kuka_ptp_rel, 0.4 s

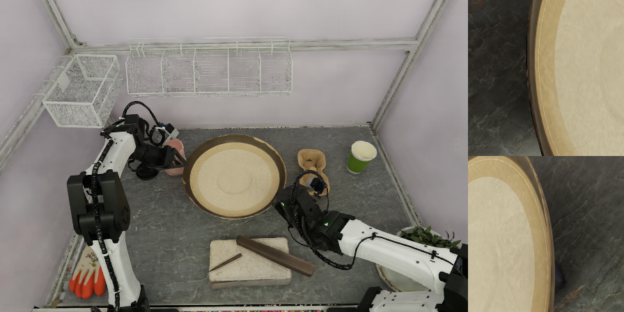R joints 46 74 44 -12 27 77, 302 -100 157, 78 16 -61, -37 -66 -65, 39. L joints 5 117 100 -62 45 19, 440 225 157, 19 -69 -70, -37 -71 60, 37. Camera -115 37 877, 63 1 -78, -1 -100 -2

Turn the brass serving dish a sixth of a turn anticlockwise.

R: PTP_REL {A1 -0.07, A2 -0.08, A3 -0.01, A4 0.10, A5 0.21, A6 0.07}
R: GRIP(38.4)
L: PTP_REL {A1 -0.08, A2 1.81, A3 0.74, A4 3.59, A5 1.22, A6 -3.62}
L: GRIP(38.4)
